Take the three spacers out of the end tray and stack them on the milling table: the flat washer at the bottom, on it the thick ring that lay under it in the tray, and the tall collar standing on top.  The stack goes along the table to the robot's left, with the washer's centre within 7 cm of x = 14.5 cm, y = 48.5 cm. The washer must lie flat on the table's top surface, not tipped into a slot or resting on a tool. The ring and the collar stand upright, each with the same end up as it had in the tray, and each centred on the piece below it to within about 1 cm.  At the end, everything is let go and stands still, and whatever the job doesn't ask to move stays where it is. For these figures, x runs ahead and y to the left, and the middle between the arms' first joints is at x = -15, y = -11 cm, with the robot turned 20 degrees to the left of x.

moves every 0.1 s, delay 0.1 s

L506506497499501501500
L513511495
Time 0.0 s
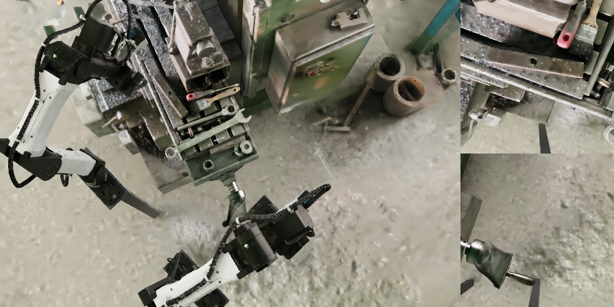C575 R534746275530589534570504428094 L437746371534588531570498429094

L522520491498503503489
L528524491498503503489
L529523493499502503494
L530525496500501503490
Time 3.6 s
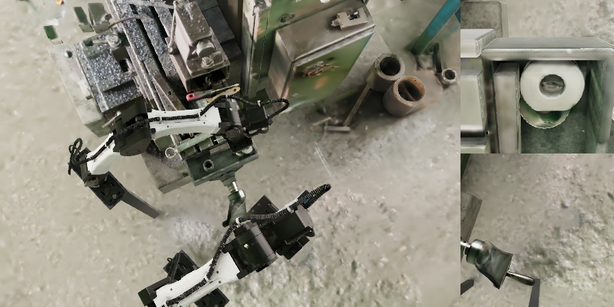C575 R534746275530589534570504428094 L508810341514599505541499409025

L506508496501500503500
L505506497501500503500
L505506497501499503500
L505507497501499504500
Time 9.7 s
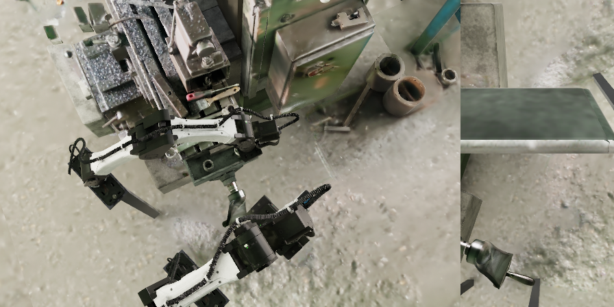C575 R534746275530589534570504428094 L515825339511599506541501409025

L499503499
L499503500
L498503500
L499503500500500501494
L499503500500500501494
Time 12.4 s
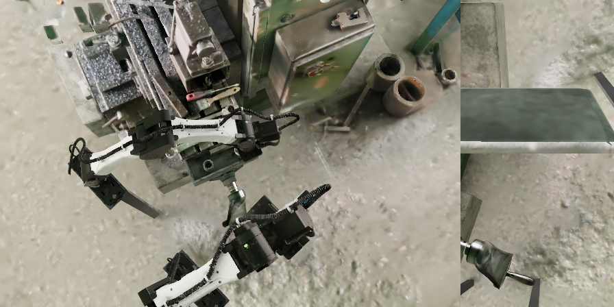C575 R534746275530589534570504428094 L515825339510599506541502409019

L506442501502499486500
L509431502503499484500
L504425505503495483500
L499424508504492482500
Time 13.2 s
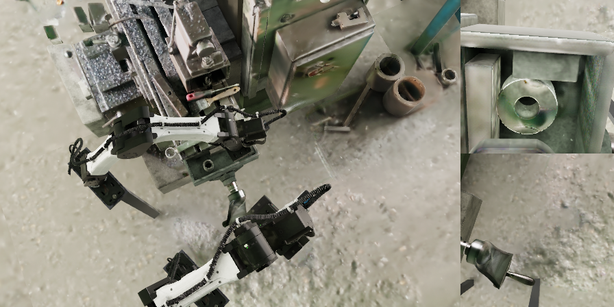C575 R534746275530589534570504428094 L502815338513599508553500415019

L476457523507478488500
L476458523507479488500
L474457523507478489500
L473459524508477489500
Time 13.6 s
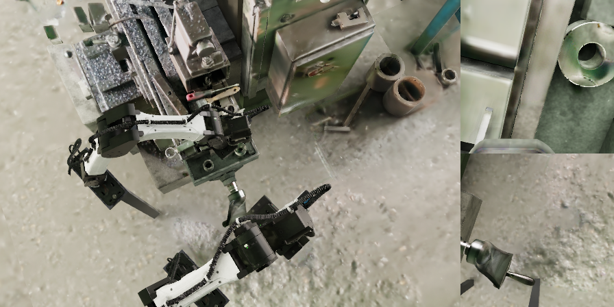C575 R534746275530589534570504428094 L492814340511599511566501425019

L474461522508478489500
L471463523508478490500
L470464523508477490500
L472465523508479491500
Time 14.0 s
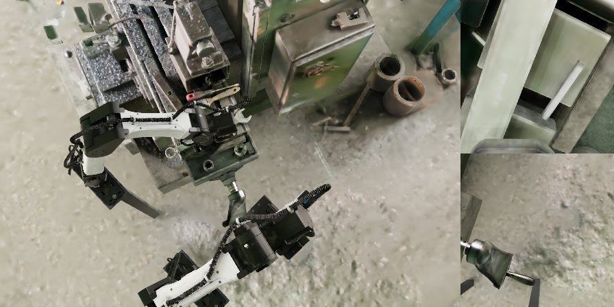C575 R534746275530589534570504428094 L481813343507599515579503439019

L470466525508479491500
L468468527508479491500
L463470529508479492500
L464470532508480493500
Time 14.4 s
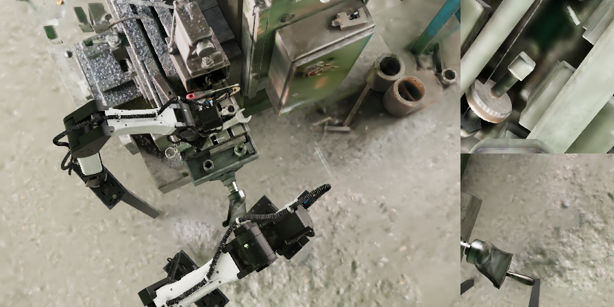C575 R534746275530589534570504428094 L467812349503599517591504458019

L466471535508482493500
L466472536508484493500
L473474529509488494500
L476474530509491494500
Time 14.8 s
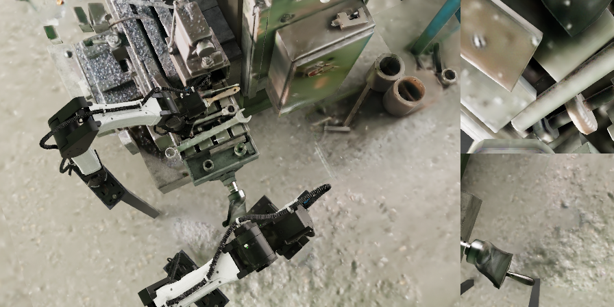C575 R534746275530589534570504428094 L456811357500599517596505473019

L477474534509493494500
L473475540509494494500
L480474533509496494500
L484474533508499494500
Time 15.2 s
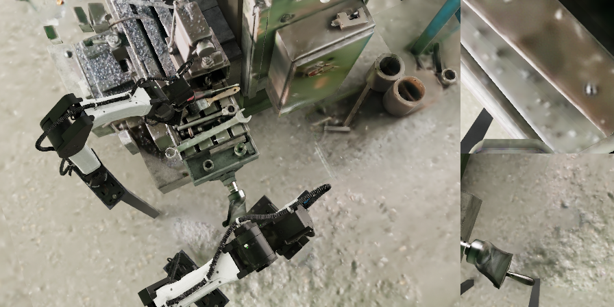C575 R534746275530589534570504428094 L448811366498598518598505483019

L486475536508502494500
L484475543508502494500
L489475537508502494500
L494475537508504494500
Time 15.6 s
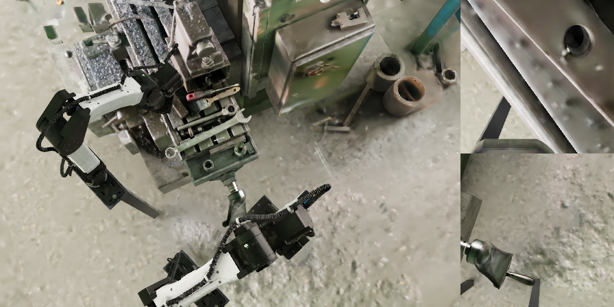C575 R534746275530589534570504428094 L440811375497598518599506486019

L495476541508505494500
L492477549508504494500
L493476543508503495500
L494476543508504495500
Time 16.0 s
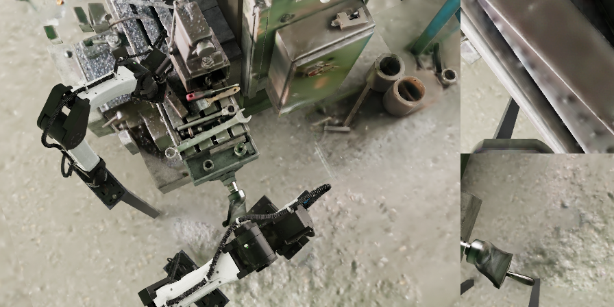C575 R534746275530589534570504428094 L435812385498598518599505485019

L493475544508505495500
L490476549508504495500
L491475542508503495500
L493476543508504495500
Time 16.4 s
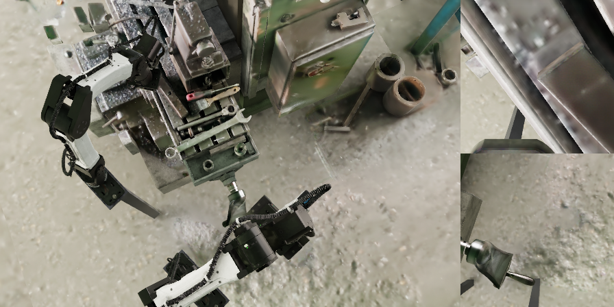C575 R534746275530589534570504428094 L431812395499599517599504485019

L495476545508505496500
L495477547508504496500
L496479549507504497500
L499480545506504497500
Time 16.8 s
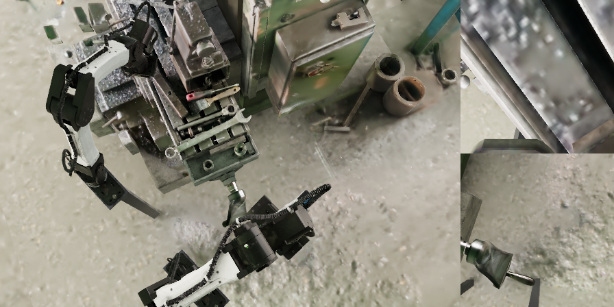C575 R534746275530589534570504428094 L428813407500598518599503483019

L503480542505505497500
L502479530505504497500
L502478523504504498500
L502477519503503498500
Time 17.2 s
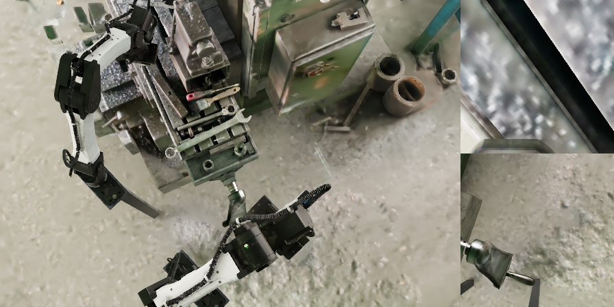C575 R534746275530589534570504428094 L429815418502598519598502480019

L503477520504503498500
L502478518504502498500
L501477515504502498500
L501476513504501498500
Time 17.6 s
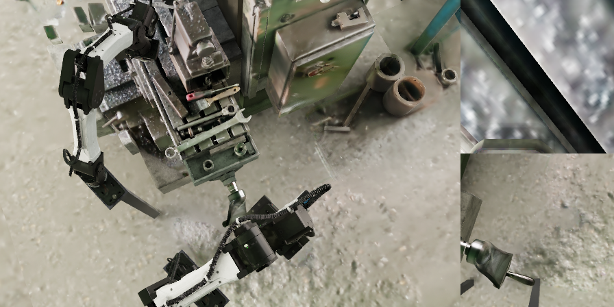C575 R534746275530589534570504428094 L430816422502598518598502479019

L501475513504501498500
L501475514504501498500
L501476515504502498500
L500476513504502498500
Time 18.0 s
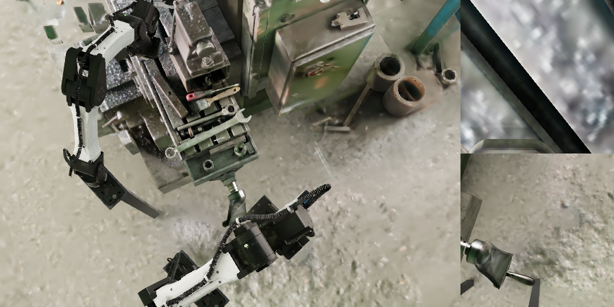C575 R534746275530589534570504428094 L431817424502598518598502479019

L499475510504501498500
L499474508504501498500
L500473508504501498500
L500474508505501498500
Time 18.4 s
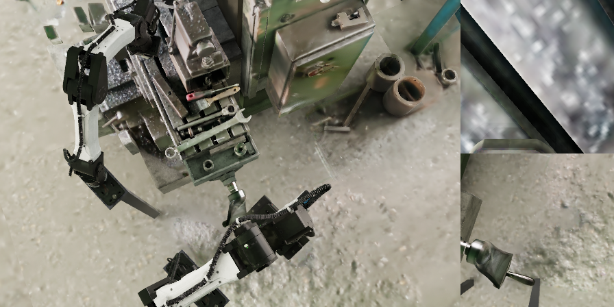C575 R534746275530589534570504428094 L431817424502598517598502478019

L499474507505501498500
L499477506504500498500
L500478505504500498500
L501480504504500498500
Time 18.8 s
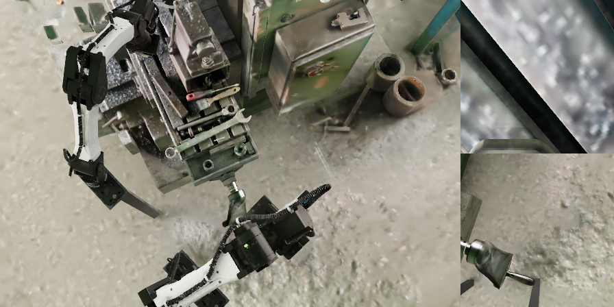C575 R534746275530589534570504428094 L431815426503598518598501478019

L502483502504501499500
L501487502503500499500
L501492502
hold
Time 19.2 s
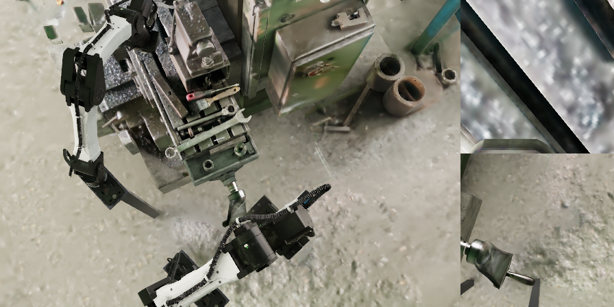C575 R534746275530589534570504428094 L431811426504598521597501478019

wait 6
L500502500
L500502500
L500502500
L499505503
L498508507
L496512512500499500500
L494518513
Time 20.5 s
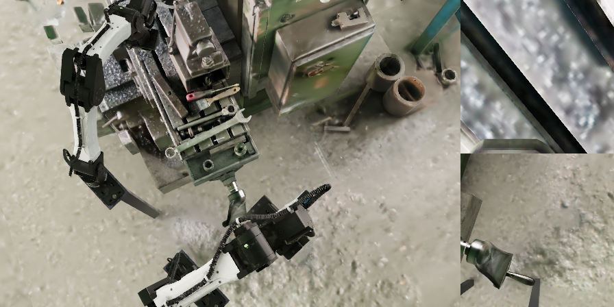C575 R534746275530589534570504428094 L431809428505597523598500478019

L493525511497498501500
L494528508496499501500
L496527507497499501500
L497522506
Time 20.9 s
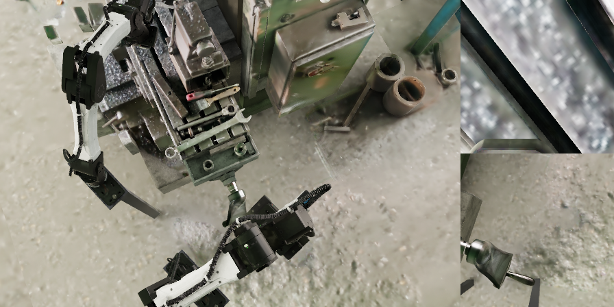C575 R534746275530589534570504428094 L430812431504598522598501480019

L498521506
L497521506
L497522506
L497523506
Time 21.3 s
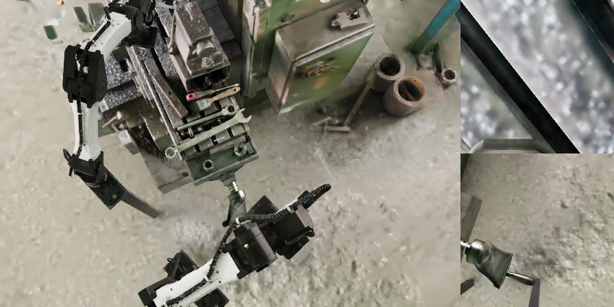C575 R534746275530589534570504428094 L429813431504598522598501480019

L498522505
L498522504
L498521503
L498521502
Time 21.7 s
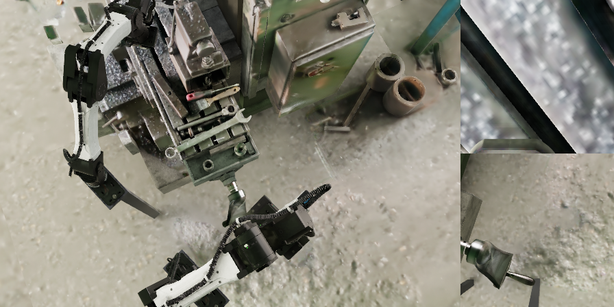C575 R534746275530589534570504428094 L429814432504597522598501480019

L498520502
L498520502
L498518501
L498512500
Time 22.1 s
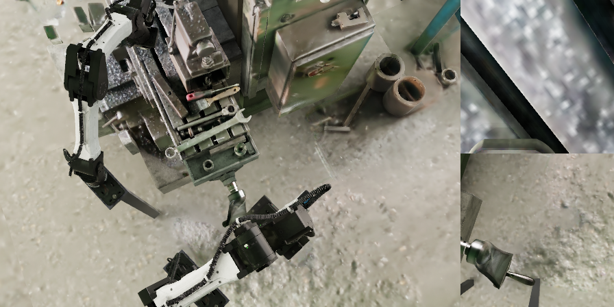C575 R534746275530589534570504428094 L429818433503598521598501481019

L499505499
L499502498
L499502497
L500501497
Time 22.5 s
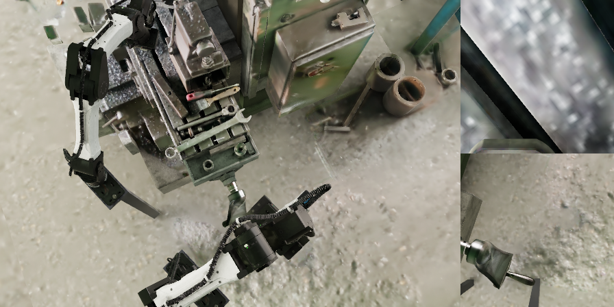C575 R534746275530589534570504428094 L429819433504598521598501480019

L500500498
L500500498
L500500498
L500500498
L500500498
L500500498
L500500498
L500500498499500500514
L500500498499500500506
L499500498
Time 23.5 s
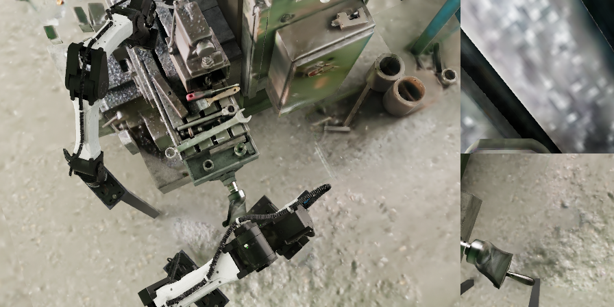C575 R534746275530589534570504428094 L429819433504598521598500480028

L499500498
hold
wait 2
L500491500502500500500
L501482502504500499500
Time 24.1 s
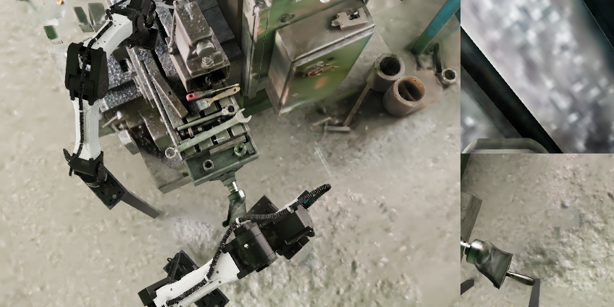C575 R534746275530589534570504428094 L429819433504598521598500480025

L501469504507500498500
L502454507510500497500
L502444507513500497500
L501440506514500497500
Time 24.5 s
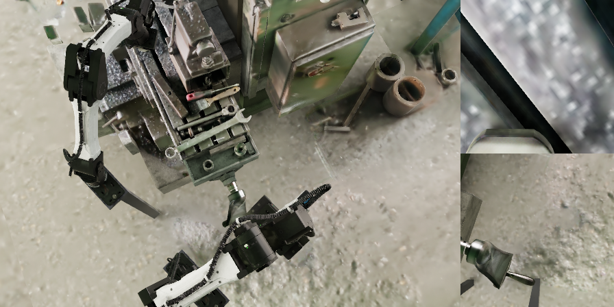C575 R534746275530589534570504428094 L429812433505596526598500480025

L497450496510500498500
L493462487506499499500
L488475474501498501500
L485481466498498501500
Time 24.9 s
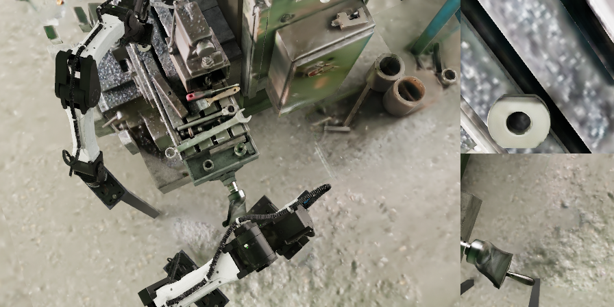C575 R534746275530589534570504428094 L427805428506596529598500480025

L485482468498497501500
L492482467500497501500
L499484466501497500500
L504486462501497500500
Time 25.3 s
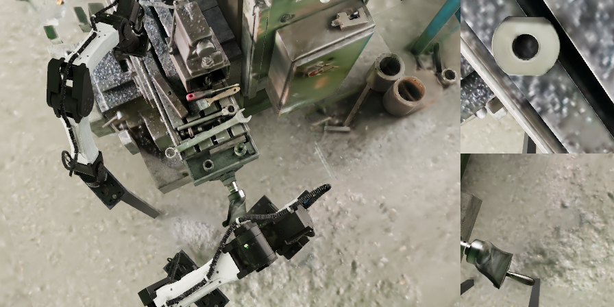C575 R534746275530589534570504428094 L423804415504598522598500481025

L506486475503497500500
L513487477504497500500
L516489475505496500500
L519490469505496500500
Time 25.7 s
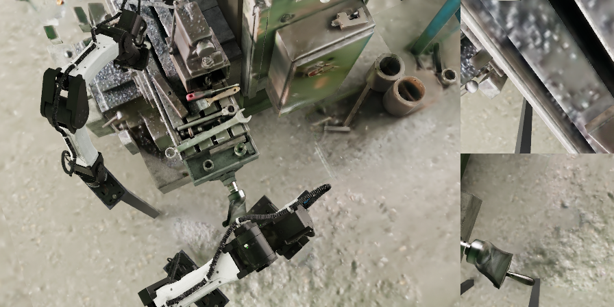C575 R534746275530589534570504428094 L428805401504598517598500480025

L515487481507496500500
L515486485509495499500
L516488484509494499500
L518491476509495500500
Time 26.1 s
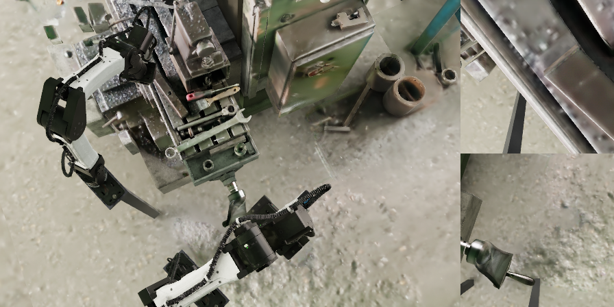C575 R534746275530589534570504428094 L432806391503599516598500480025

L517489485509495499500
L517489486509495499500
L517489485509494498500
L519491478509494499500
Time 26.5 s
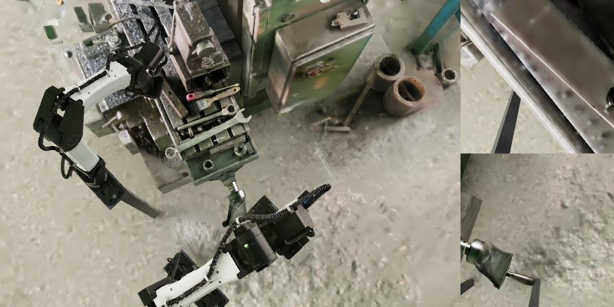C575 R534746275530589534570504428094 L438807379502599517598501479025

L517490484508495498500
L518490486509494498500
L519491484508494498500
L521492478508495498500
